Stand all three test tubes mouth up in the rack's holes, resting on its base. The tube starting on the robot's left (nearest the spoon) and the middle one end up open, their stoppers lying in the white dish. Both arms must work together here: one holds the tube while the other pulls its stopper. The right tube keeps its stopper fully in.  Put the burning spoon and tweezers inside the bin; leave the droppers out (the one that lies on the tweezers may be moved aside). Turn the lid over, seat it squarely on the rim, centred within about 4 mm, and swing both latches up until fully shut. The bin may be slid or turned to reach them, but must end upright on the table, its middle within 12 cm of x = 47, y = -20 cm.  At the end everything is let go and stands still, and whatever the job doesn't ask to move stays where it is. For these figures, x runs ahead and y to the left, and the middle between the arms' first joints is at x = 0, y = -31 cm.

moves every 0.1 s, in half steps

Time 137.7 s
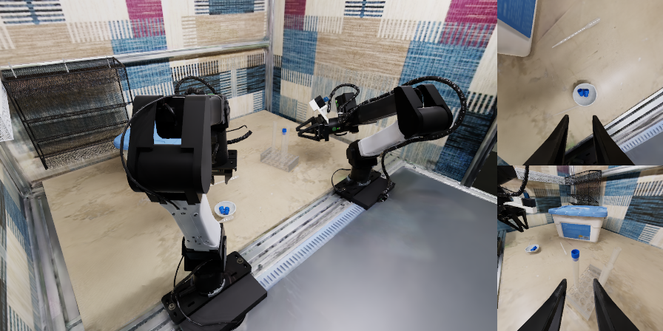C533 R547600464402518500500500600039 L483608399499596526600501500034

R500492502
R500494502
R500496502
hold
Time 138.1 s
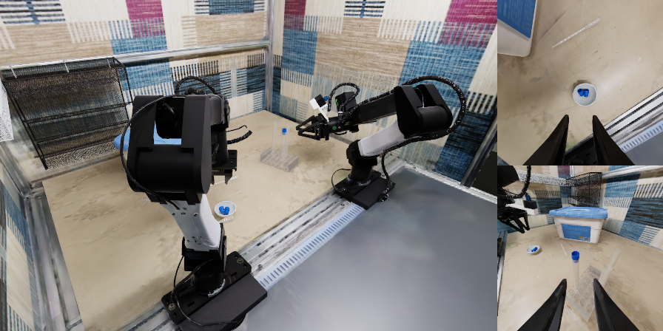C533 R547599465402517500500499600039 L483608399499596526600501500034

hold
hold
hold
hold
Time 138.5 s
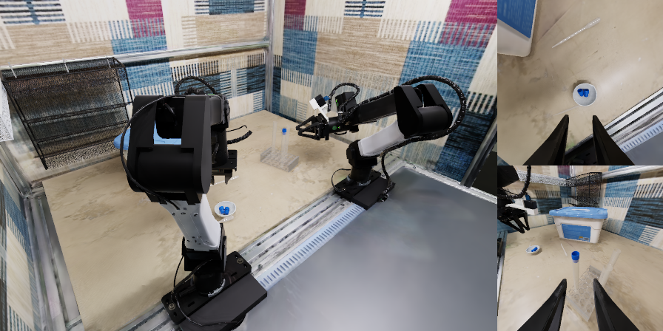C533 R547599465402517500500499600039 L483608399499596526600501500034

hold
hold
hold
hold
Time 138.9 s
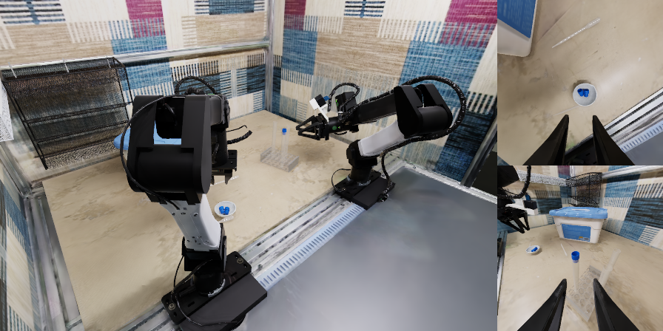C533 R547599465402517500500499600039 L483608399499596526600501500034

hold
hold
hold
hold
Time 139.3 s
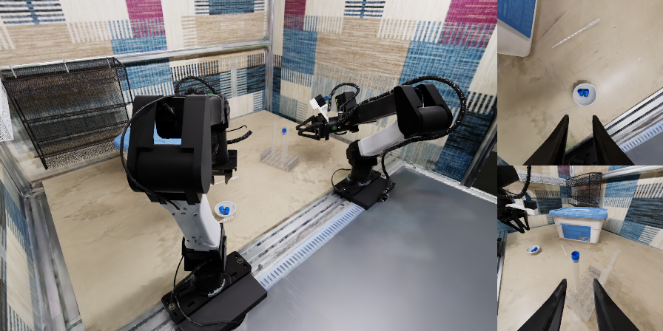C533 R547599465402517500500499600039 L483608399499596526600501500034

done
